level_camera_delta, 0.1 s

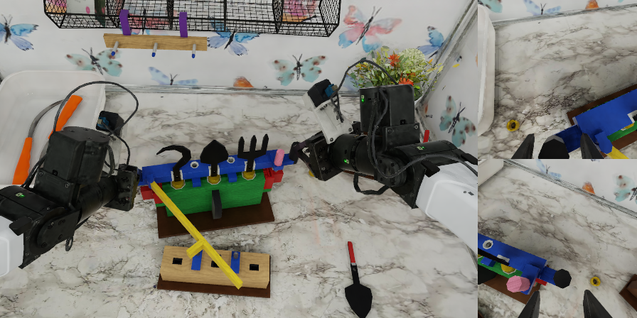R 157 502 408, -42 66 63, 84 1 55, 42. L -171 543 362, 15 65 74, 98 0 -20, 43. Camera 698, 5 80 60, 100 -6 0

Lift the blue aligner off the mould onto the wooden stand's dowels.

R499504503501497501501 L500500500500500500499
